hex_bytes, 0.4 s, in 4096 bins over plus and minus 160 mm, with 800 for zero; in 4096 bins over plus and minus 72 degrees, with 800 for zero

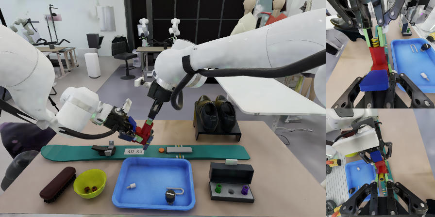R -54 403 649, -41 91 -3, 18 11 98, 18. L -100 483 648, 81 59 3, 4 0 -100, 45. Camera 590, 0 47 88, 100 0 0

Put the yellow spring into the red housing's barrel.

7FE8038067FD8027FEA307FE7FC806800800800F06
